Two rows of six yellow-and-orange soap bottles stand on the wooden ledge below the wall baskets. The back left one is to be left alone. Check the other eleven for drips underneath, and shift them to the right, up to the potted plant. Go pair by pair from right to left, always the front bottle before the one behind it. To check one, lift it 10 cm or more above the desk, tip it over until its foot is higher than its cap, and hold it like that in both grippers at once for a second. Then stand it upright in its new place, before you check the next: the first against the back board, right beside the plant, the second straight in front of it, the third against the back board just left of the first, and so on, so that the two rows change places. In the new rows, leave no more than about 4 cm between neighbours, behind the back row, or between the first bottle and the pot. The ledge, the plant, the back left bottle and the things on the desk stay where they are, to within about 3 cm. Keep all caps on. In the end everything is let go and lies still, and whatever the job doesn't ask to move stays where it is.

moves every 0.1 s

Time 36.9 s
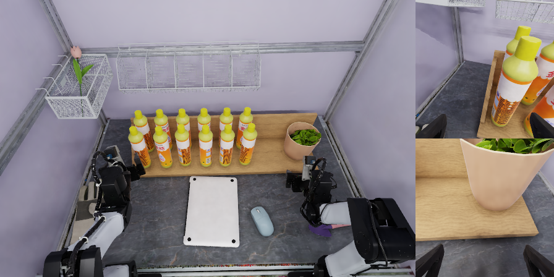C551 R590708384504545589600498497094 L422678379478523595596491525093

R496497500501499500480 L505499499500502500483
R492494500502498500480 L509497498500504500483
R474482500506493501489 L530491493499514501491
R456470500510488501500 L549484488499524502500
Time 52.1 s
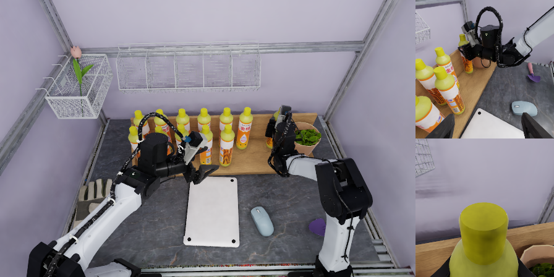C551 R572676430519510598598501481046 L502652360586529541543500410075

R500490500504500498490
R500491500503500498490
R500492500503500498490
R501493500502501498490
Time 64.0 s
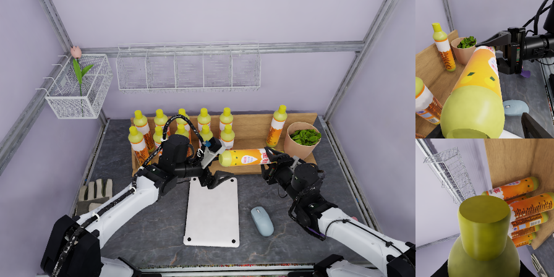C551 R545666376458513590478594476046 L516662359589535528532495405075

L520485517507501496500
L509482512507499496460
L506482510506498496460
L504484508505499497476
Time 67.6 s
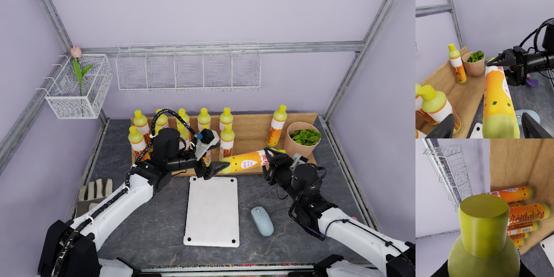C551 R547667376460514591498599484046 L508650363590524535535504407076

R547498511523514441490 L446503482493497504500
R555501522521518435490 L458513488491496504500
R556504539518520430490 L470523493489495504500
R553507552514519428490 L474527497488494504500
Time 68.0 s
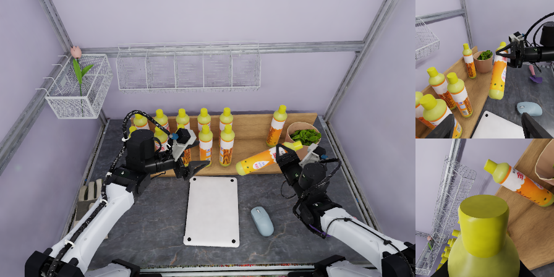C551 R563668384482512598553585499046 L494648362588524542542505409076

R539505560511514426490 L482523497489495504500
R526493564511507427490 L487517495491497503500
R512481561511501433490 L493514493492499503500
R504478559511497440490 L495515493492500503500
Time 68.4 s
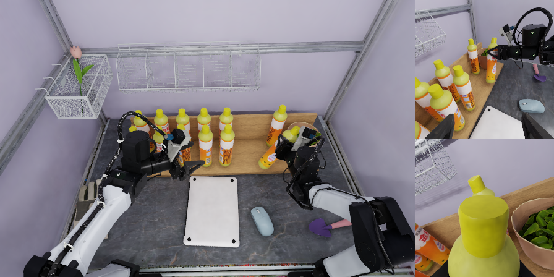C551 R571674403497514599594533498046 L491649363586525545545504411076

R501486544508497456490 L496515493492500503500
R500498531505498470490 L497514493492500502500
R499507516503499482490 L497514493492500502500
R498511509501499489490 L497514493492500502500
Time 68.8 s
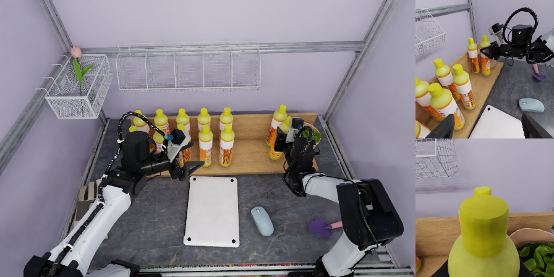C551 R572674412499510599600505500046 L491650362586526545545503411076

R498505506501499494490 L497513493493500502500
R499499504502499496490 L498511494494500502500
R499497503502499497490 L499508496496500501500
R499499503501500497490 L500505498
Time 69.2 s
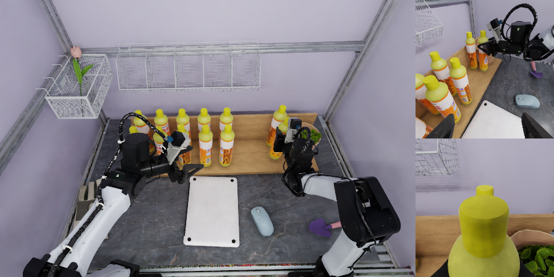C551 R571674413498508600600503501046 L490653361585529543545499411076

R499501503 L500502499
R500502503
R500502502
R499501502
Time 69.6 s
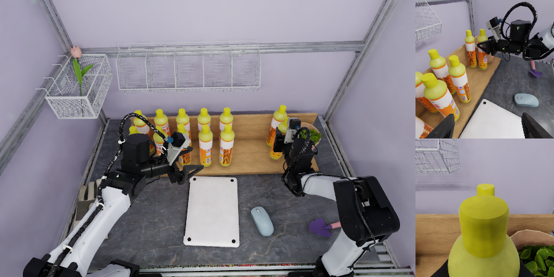C551 R571675413498509600600501501046 L490653361585530543545499411076

R499499502
R499498502
R499497501
R499498501
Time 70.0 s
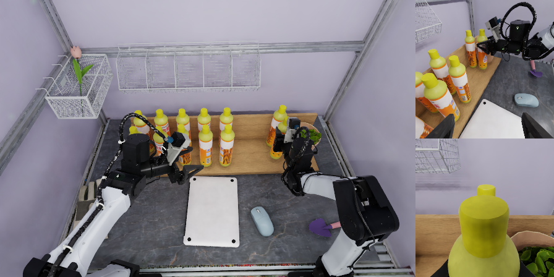C551 R571675413498508600600500502046 L490653361585530543545499411076

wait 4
R501503499
R501506499
R501511500
R500517499
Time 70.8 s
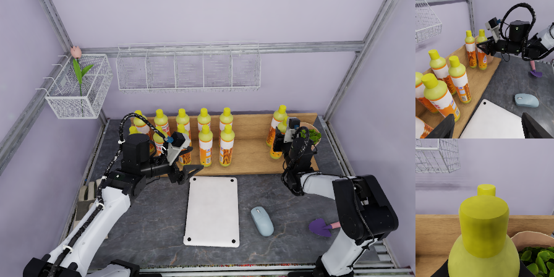C551 R571676414498509600600500502046 L490653361585529543545499411076

R500515499500500500522
R501510497500500500522
R501505496501500501519
R501518495495500499500
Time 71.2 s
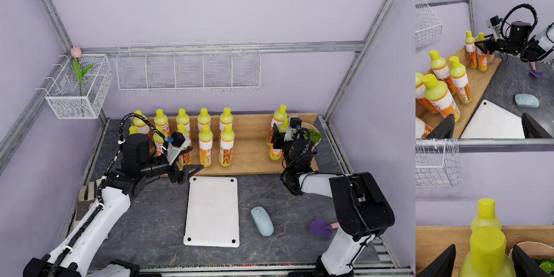C551 R571670415498498600600502502066 L490653361585529543545499411076

R501531492489500498500
R501538489486500498500
R501539473486500498500
R502539457486500498500
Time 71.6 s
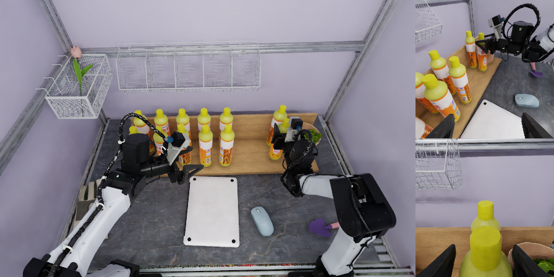C551 R572670412499497600600502501066 L490653361585529543545499411076

R494537452486498498500
R482532456488495498500
R459533466487490497507
R442540471485486496507
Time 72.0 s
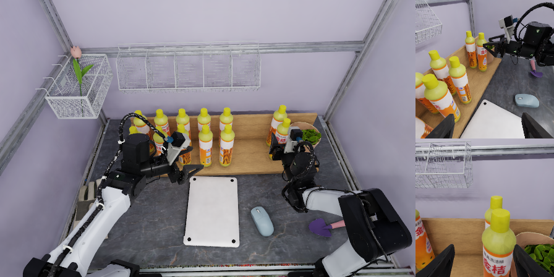C551 R564668400492496600600503508071 L490653361585529543545499411076

R429543474484483495505
R426547474483482494500
R427548475483482493500
R427548478483482492500
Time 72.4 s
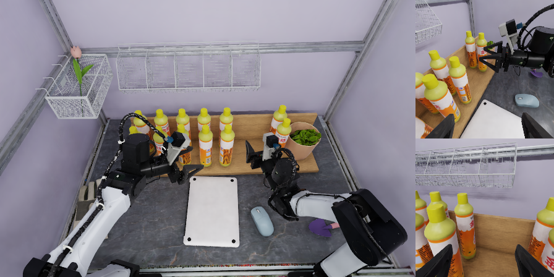C551 R538668392470495595595503530073 L490653361585529543545499411076

R439549483483485491500
R451551486483488490500
R474551491483493489500
R487551495484496489500
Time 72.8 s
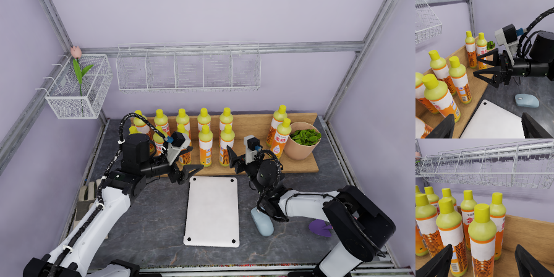C551 R523668389459497591591503541073 L490653361585529543545499411076

R496550496485498490500
R497550496485499490500
R498549496485499490500
R498548496485499490500
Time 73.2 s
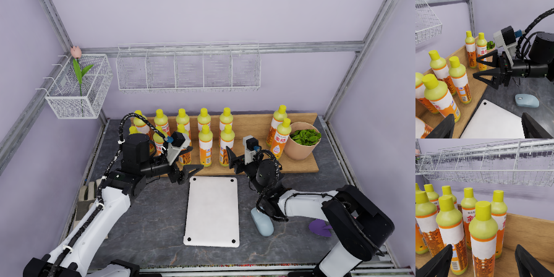C551 R523670389459499591591502541073 L490653361585529543545499411076

R498545496486499491500
R499538496488499492500
R501530496490499494500
R502521496493499496500
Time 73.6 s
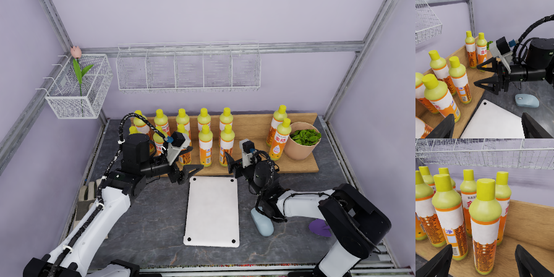C551 R522678388458509591591500542073 L490653361585529543545499411076

R502514497496500497500
R501506499
hold
hold
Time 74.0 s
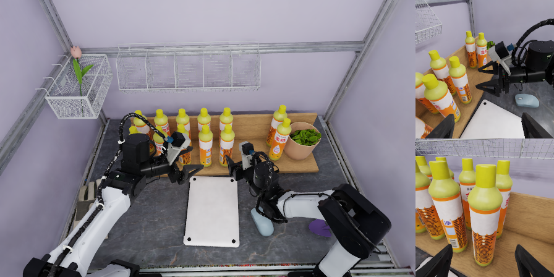C551 R523681388459513590591500542073 L490653361585529543545499411076

R500498500
R500498500
R500498500
R500498500
R500498500
R500498500
R499498500
R500498500
R500498500
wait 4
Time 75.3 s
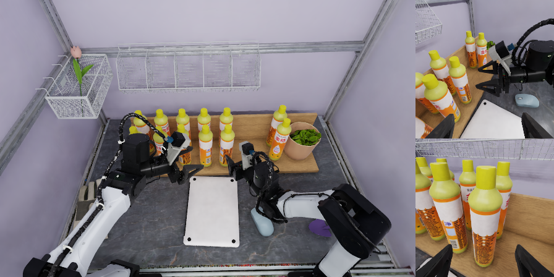C551 R523680388459512590591500542073 L490653361585529543545499411076

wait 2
R498500503
R496501507
R489501522500501500500
R483498536500502501500
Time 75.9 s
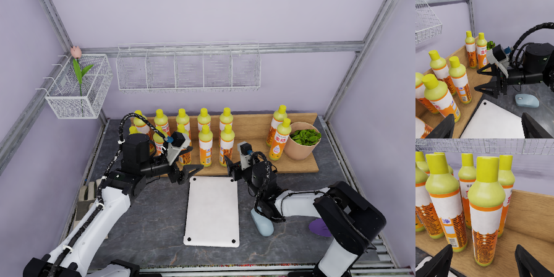C551 R521683390459514590591500542073 L490653361585529543545499411076

R479492548501503502500
R480493550501503501500
R489498539499503500500
R496502528498503499500
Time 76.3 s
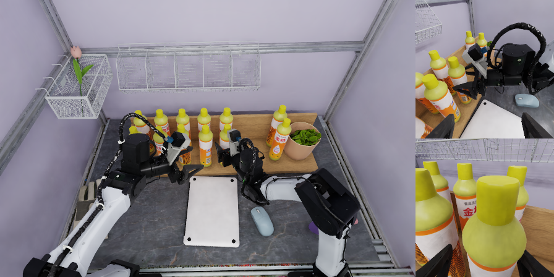C551 R513681403460510591592500540074 L490653361585529543545499411076

R501503514498502499500
R502501509
R503500508
R503499508
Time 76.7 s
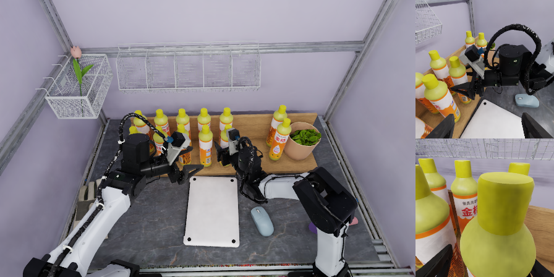C551 R513682404460511591592500540074 L490653361585529543545499411076

R503498507499501500460
R503499506499501500460
R501500503499500500460
R500500501499500500460
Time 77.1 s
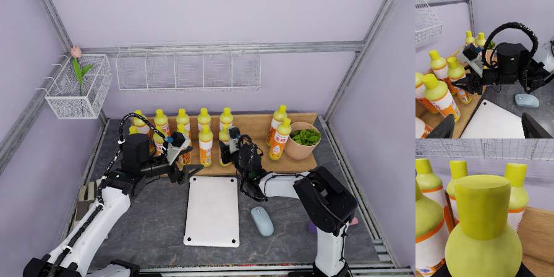C551 R513681406461512591592500539046 L490653361585529543545499411076

R500500501499500500460
R500500501500501500460
hold
hold
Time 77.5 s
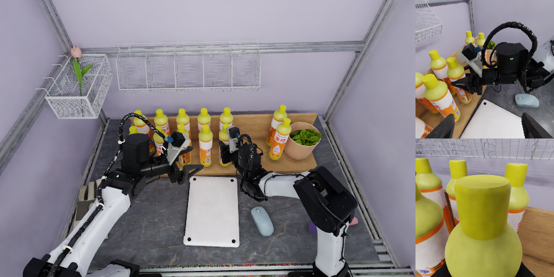C551 R513681406461512591592500539046 L490653361585529543545499411076

R500497500
R500495500
R500480500502500501490
R500465499504500502490
R500456498504500502490
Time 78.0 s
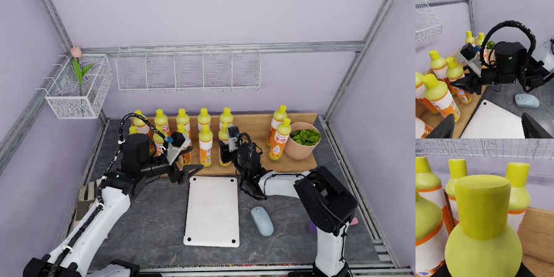C551 R513681407461515591592500539046 L490653361585529543545499411076

R502448497505500503490
R507449485505500505490
R511448475507500508490
R519448456504502522490
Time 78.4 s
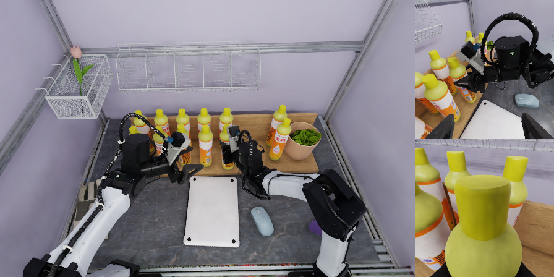C551 R516682403462523590592500539046 L490653361585529543545499411076

R527446443500504535490
R529445435493506551490
R528444434489507563490
R523444449486509570490
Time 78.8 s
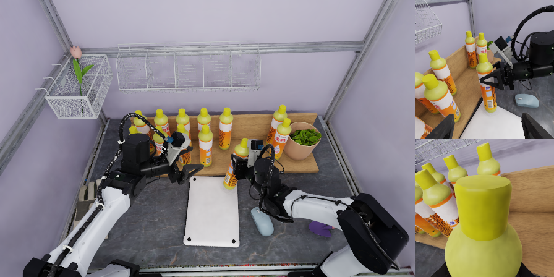C551 R526680382461527588589537528046 L490653361585529543545499411076

R519444463484511574490
R511447482482512576490
R505453491481513577490
R501457496481512577490
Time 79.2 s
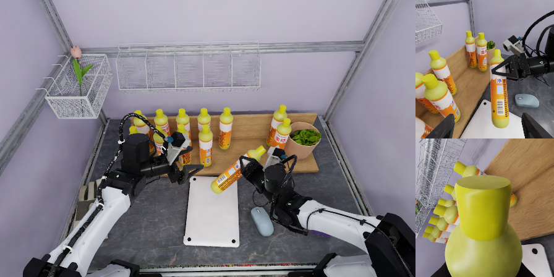C551 R530677376460527588553585498046 L490653361585529543545499411076

R499459497481512577490
R499456498486511569490
R498454498491509561490
R498453498499506545490
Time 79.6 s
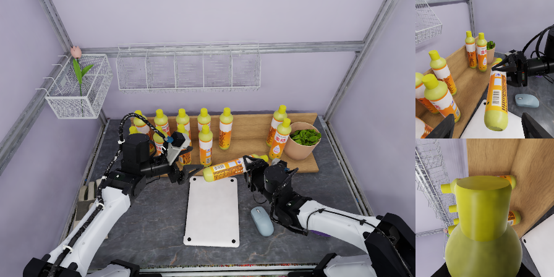C551 R530678375460529587503595470046 L490653361585529543545499411076

R498452498505504533490
R498452498509502523490
R499452499511501519490
R499452499512501516490
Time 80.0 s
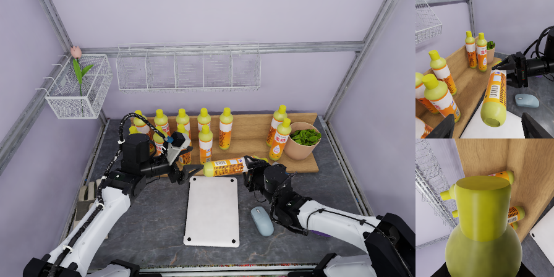C551 R530678375460529587491593464046 L490653361585529543545499411076

R499451499513500515490
R499453500514500513490
R498460501513500511490
R497469502511500508490
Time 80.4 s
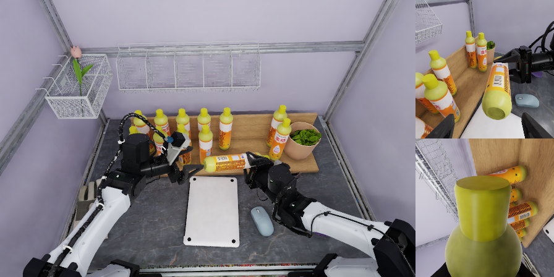C551 R530671375459521589483594470046 L490653361585529543545499411076

R497478502508500506490
R498484501506500504490
R498487501505500503490
R498490500504500502490
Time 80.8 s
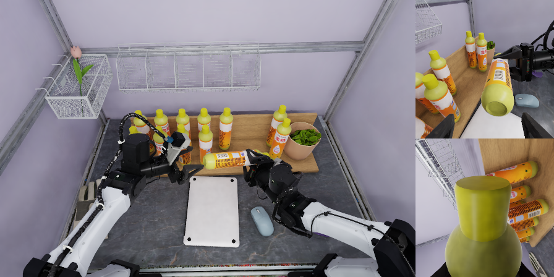C551 R530667375458516589480594474046 L490653361585529543545499411076

R499494500
R500498500
hold
R501502501
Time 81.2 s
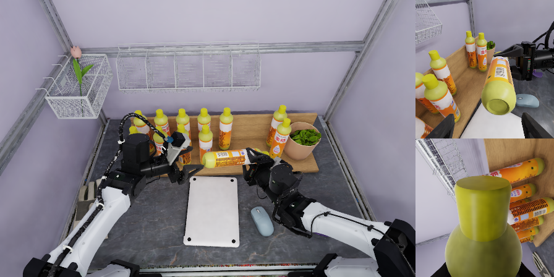C551 R529666375458513590478595476046 L490653361585529543545499411076

R501502501
R501502500
R501502500
R500502500 L503502499500501500500
R501502500 L505503497
R501502500 L517507497500504500500
R500502500 L529512498500507500500
R500502500 L539517504499508501500
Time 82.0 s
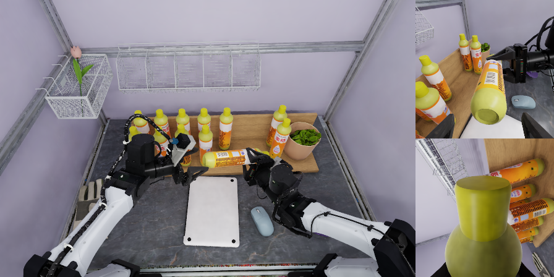C551 R529666375458513590479595476046 L496653359588528538539500408076

R500502500 L541522513498508501500
R500502500 L531516516499505501500
L521504515502503500500
L511494511504500499460
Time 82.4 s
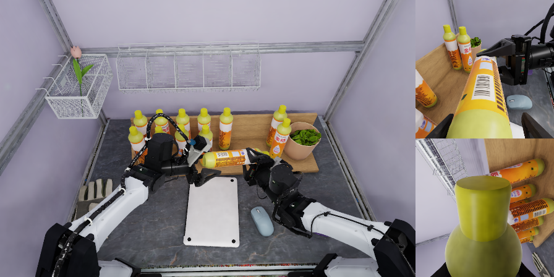C551 R529666375458513590479595476046 L505660361590532530533497406066

L506492508504500498460
L504496507502499499476
R500502500 L505497504501501499490
R500502500 L505497503501501499492
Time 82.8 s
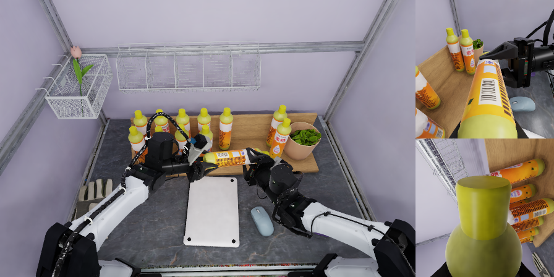C551 R530666375458513590479595476046 L505659362590531532534498406041

R500502500 L505497503502501499493
R500502500 L505497503501501499493
L504496503
R498501499 L503496502
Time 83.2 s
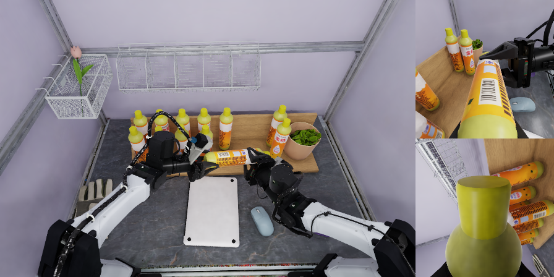C551 R530666376460513590479595476046 L506660363590531531533498406041

R498501499 L502496501
R497501499 L501496500
R497501499 L501496501
R497501499 L501496500
R497501499 L501496500
R497501499 L501496500
R497501499 L501496501
R497501499 L501496501
R497501499 L501496500
R497501499 L501496500
R497501499 L500496500
R497501499 L500496500
R497501499 L500496500
R497501499 L500496500
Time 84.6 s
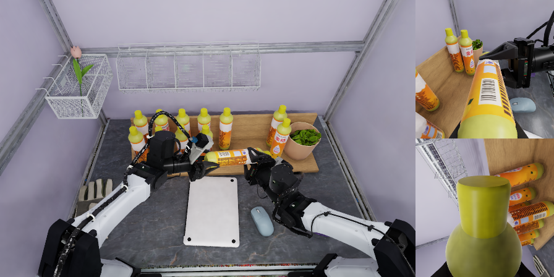C551 R531666376460513591478595477046 L506660363590531531533498406041

R497501499 L500496500501500499536
R497501499 L500496500501500499536
L499500500501500500521
R504497503 L495511499497499502500
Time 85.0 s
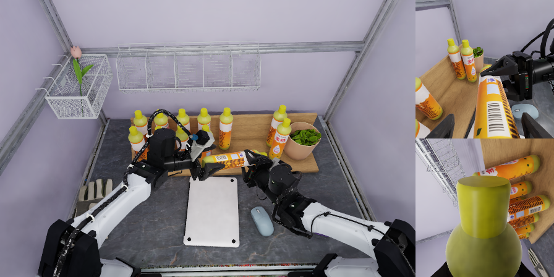C551 R528667374455515588481594474046 L508655363591526532532502405076

R506496504501504501490 L495514498496499503500
R506496504501504501490 L495514497496499503500
R506496504502504501490 L494513496496500503500
R506496504502503500490 L492512495496500503500
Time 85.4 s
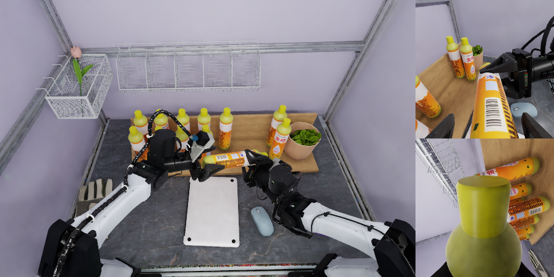C551 R529667375456515589480595474046 L507656363591528531533500405076

R505496503506502491490 L477503491497500502500
R503496502510501482490 L462494486
R506496502517505466490 L453489482500499501500
R508496502521509453490 L453488479500499501500
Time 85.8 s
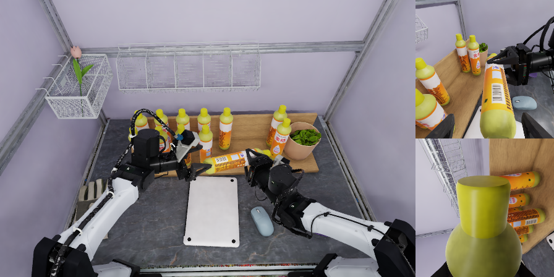C551 R530667375462515591499599483046 L495653362589528536537501407076

R511497505523513442490 L470497484498498501500
R514497509522516436490 L485506490496497501500
R523498527519519432490 L497512497495496501500
R528494543517521430490 L501512502495494501500
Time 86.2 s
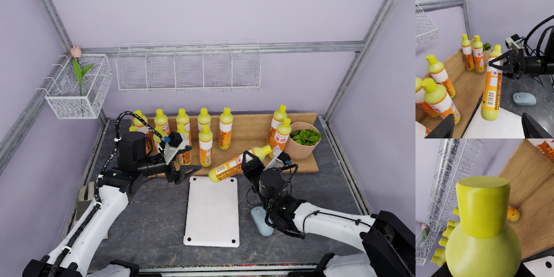C551 R533671379481516597557582498046 L489651359587528539541501409076

R531490557513521430490 L501508504497494501500
R534488564510521430490 L501503504499495500500
R535490565505520436490 L500501504500496500500
R533493564501519441490 L500500502
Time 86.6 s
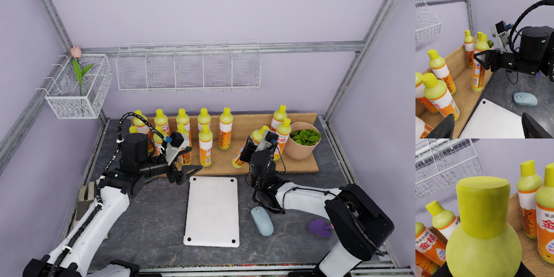C551 R543672399509511599594531488046 L489653360586530542544499410076

R527496562499514457490
R523498562499510471490
R518499558499505483490
R514500555500501491490
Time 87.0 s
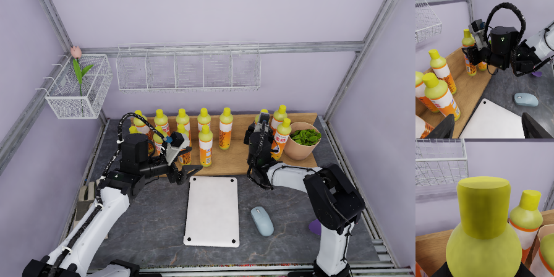C551 R551672419524506597597503475046 L489653360585530543545499411076

R507507539499498494490
R501515526498497496490
R496518513497496496490
R494516507498497497490
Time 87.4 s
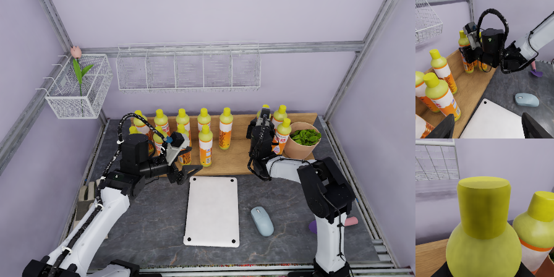C551 R554677427525507597597500475046 L489653360585530543546499411076

R494507505500497498490
R495499504
R496497503
R497497503
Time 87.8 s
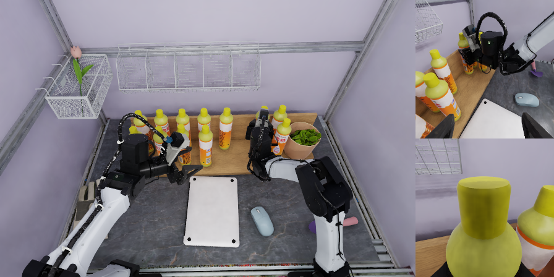C551 R553678427524507597597500476046 L489653360585530543546499411076

R497499503
R497500503
R497500502
R497500502
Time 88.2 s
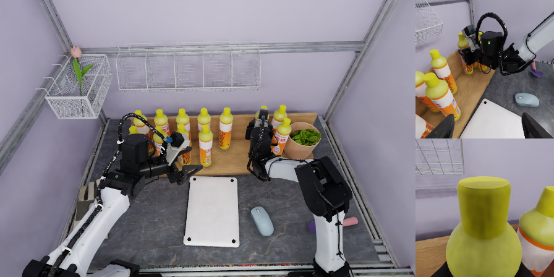C551 R553678428523506597597499477046 L489653360585530543546499411076

R498499502
R499498501
hold
hold
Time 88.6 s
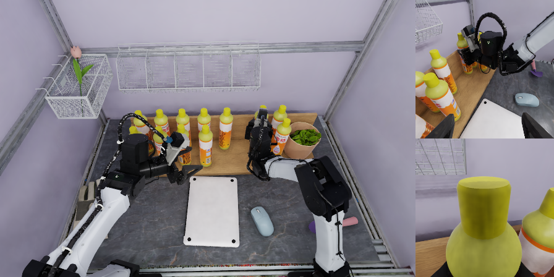C551 R552678428522506597597499478046 L489653360585530543546499411076

hold
R501502500
R501505500
R500510500
R500515500
R500515499499500500522
R501512498499500500522
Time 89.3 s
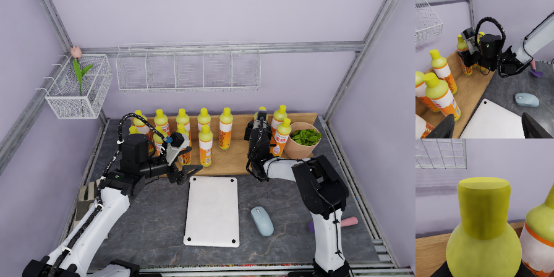C551 R552679429522504597597501478056 L489653360585530543546499411076

R501507497499500500520
R501517497495500498500
R501528494490500496500
R501533491488500495500
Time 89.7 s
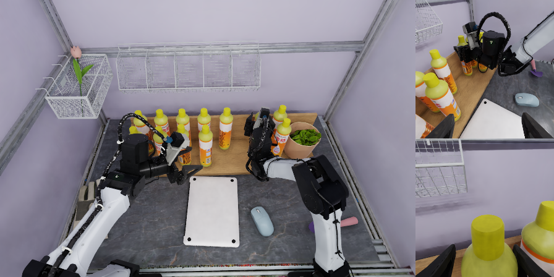C551 R552672429523495597597507478066 L489653360585530543546499411076

R496536476486499494500
R490537461485498494500
R470537452484488493500
R453532453485478494500
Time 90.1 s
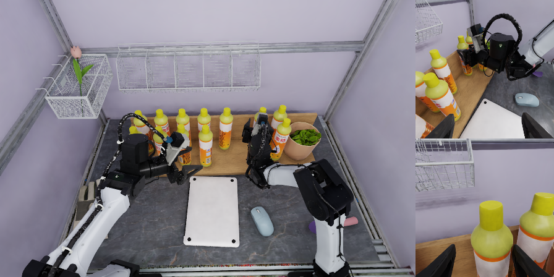C551 R547673420517497599598506483066 L489653360585530543546499411076

R438531462485467493507
R427535468484458491507
R435541475483461490500
R445548478482467489500
